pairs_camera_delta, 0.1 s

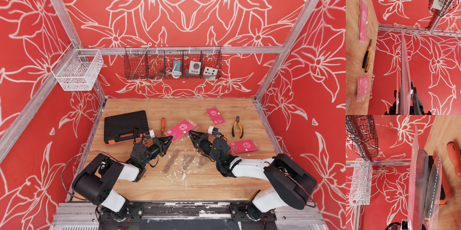R 94 95 829, -63 -53 57, 8 69 72, 19. L -12 120 825, 76 -51 41, -6 -68 -73, 9. Camera 875, -1 -64 -77

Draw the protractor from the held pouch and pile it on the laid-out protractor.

R: position x=+0 y=+0 z=+0 grip=-1 | L: position x=-2 y=+2 z=+1 rotation rx=-0.4 ry=+0.4 rz=-0.2 grip=-3
